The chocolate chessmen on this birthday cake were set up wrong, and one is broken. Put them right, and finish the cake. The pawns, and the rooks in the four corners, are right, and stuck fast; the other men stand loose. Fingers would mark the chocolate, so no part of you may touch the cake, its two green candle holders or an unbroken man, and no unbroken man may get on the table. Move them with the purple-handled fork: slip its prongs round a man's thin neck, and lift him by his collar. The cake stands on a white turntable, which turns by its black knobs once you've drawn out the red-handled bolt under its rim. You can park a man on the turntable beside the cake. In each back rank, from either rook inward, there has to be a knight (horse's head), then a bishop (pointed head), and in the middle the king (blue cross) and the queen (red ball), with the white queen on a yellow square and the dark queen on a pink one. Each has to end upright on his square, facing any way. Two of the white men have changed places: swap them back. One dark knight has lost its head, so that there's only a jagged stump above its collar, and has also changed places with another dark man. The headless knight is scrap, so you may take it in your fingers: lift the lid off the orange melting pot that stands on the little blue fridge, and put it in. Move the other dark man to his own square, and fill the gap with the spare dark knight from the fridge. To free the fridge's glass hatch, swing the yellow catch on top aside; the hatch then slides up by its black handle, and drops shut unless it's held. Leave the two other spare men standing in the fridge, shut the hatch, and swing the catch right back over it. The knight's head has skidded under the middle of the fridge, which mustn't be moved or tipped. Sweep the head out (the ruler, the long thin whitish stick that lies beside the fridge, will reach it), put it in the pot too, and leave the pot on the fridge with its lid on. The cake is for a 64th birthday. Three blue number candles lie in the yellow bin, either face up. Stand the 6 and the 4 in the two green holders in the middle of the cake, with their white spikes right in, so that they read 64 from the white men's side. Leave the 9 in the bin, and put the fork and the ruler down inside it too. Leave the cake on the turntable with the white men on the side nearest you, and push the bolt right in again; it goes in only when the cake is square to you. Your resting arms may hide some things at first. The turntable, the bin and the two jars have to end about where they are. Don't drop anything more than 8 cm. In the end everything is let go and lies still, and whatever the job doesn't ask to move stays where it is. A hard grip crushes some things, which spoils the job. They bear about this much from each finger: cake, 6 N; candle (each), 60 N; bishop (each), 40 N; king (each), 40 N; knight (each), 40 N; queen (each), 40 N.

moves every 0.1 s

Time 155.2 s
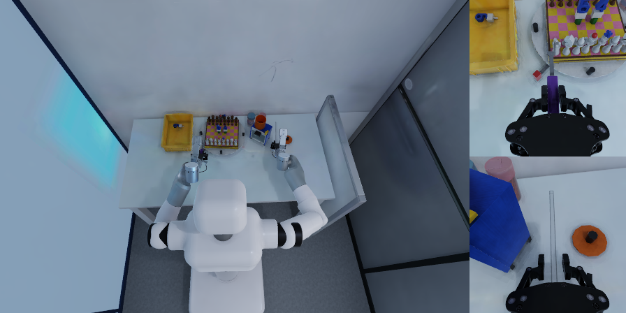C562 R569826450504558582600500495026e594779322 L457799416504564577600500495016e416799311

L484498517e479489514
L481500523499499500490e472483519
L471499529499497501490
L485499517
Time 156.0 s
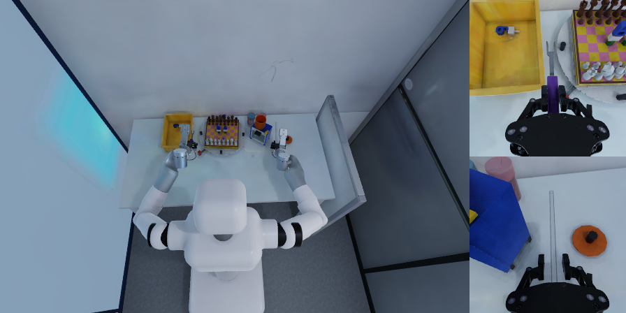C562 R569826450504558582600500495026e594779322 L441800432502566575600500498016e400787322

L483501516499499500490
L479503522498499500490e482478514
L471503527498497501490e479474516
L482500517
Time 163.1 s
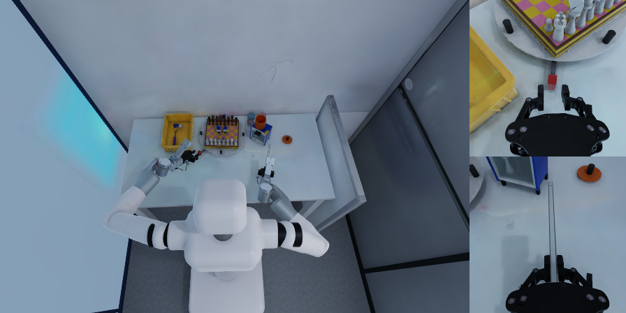C562 R548825404515558580598499482010e593787294 L447823427551557564578500438025e378767315

R476504484
R483506496499501500492e480514496
R487508504e476515499
R490510506
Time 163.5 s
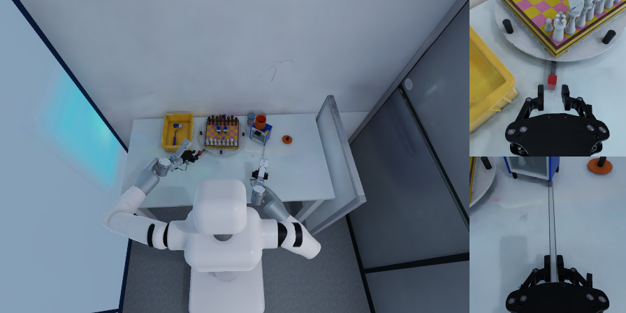C562 R541828403515559579598499481010e586792293 L447823427551557564578500438025e378767315

R494509505499502501492
R494505505
R494504504
R495504504e486507498
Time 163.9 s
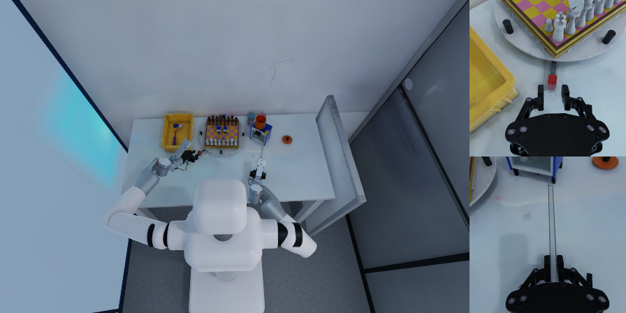C562 R539830405516559579598500480010e582794294 L447823427551557564578500438025e378767315

R496504504e485507497
R496506502499502500492
R498505502
R498502501
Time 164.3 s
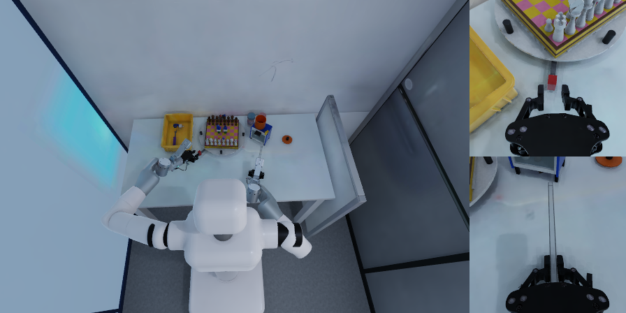C562 R537831406517560578598500479010e578796294 L447823427551557564578500438025e378767315

hold
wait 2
L505508506
L509515511
L509513508
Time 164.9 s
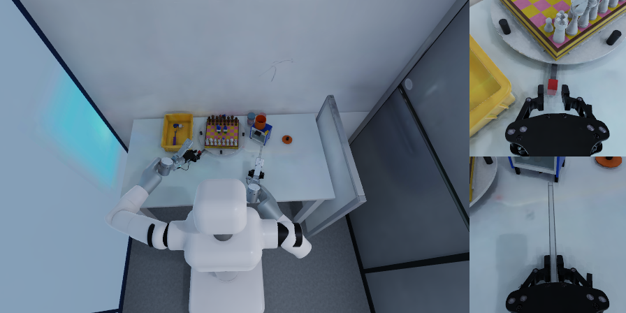C562 R537831406517560578598500479010e578796294 L450826429551557564578500438025e380769317

L507509508
L506508508
L505507506
L502503503500500500494
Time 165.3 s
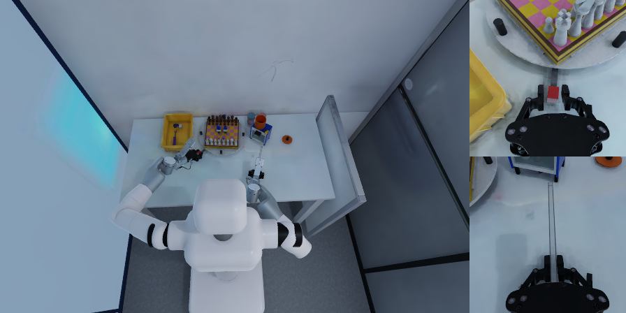C562 R537831406517560578598500479010e578796294 L452829432551557564578500438025e383772320

L500500501500500500494
L500500500500500500488
L500500500500500500488
L499500500500500500490
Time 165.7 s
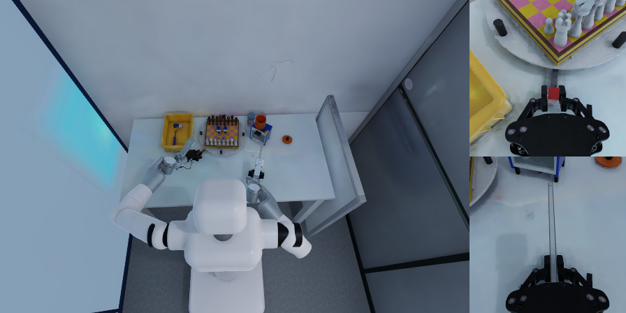C562 R537831406517560578598500479010e578796294 L452829432552557564578500437016e383772320

L500500500500500500491
L500500500500500500494
L500500500500500500494
L502500502500500500504
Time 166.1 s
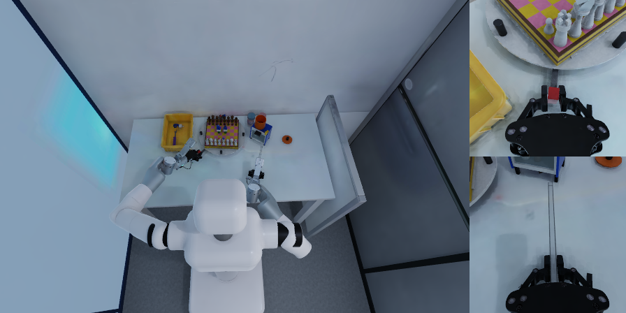C562 R537831406517560578598500479010e578796294 L452829432552557564578500437016e383772320

L505500504
L505500504
L504500504
L505500505
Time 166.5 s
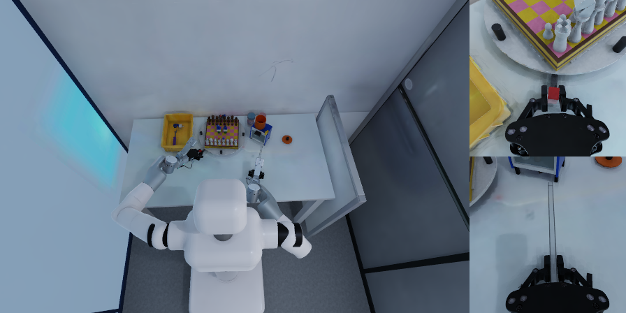C562 R537831406517560578598500479010e578796294 L454829434552557564578500437016e385772321

L505500505
L504500504
L503500503
L502500502
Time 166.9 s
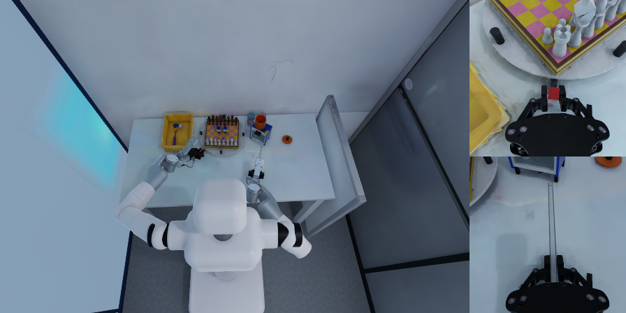C562 R537831406517560578598500479010e578796294 L455829435552557564578500437016e386773323

L502500501
hold
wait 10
R500502506 L501500501500499500514
R500504512500502500492 L501500501500499500512
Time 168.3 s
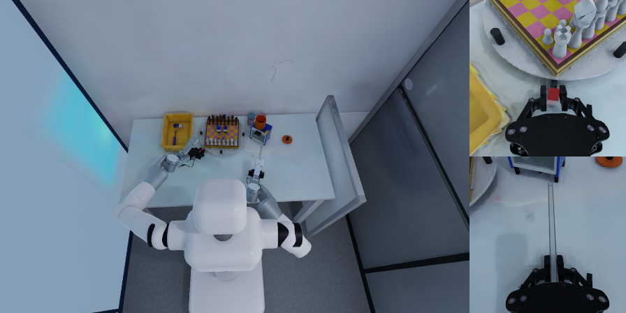C562 R537832407518560578598499478010e577796295 L455829435551557564578500438022e386773323

R503503520 L501501500500500500509
R505500525
R508498527e491502514 L496494495
R507498526e491502514 L492489490
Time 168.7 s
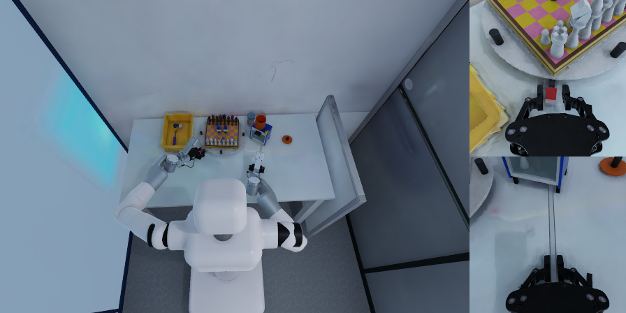C562 R539833416518560578597499478010e574797301 L455828434552557564578500437027e385772322

R508499525 L488486489
R508499526 L489486489
R508498527 L493492493
R507498527 L497498498
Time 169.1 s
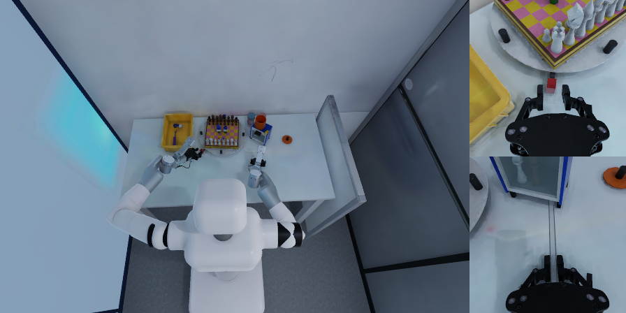C562 R541833427518560578597499478010e573796307 L452823431552557564578500437027e381769319

R511498517501493500492
R514498507501485500492
R522499501500483499492
R521499499500483499492
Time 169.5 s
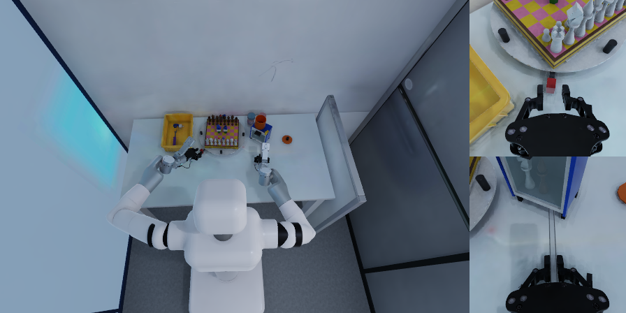C562 R545833430500560580600501499010e584791309 L452823430552557564578500437027e381769318

R520499498500483499492
R519500498500483499492
R520500500500484499492
R520500501500484499492
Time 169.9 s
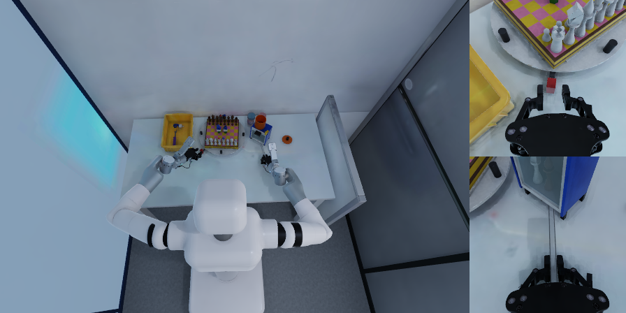C562 R550833429479560578597501525010e598781308 L452823430552557564578500438027e381769318

R520499502501483499492
R520499503501483498492
R520500505500484498492
R519499506500484499492
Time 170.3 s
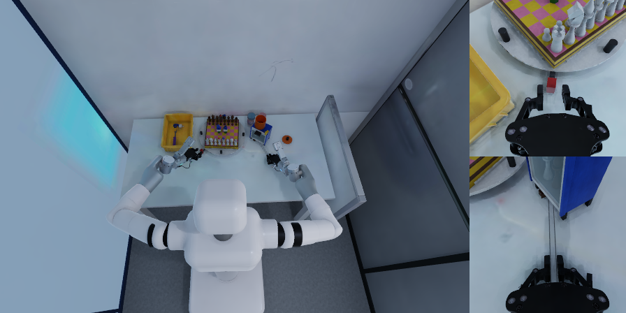C562 R556833430460559570587501550010e605772311 L451823430551557564578500438027e381769318

R519498507500484499492
R519499508500484499492
R517498509501483499492
R515498509501483500492
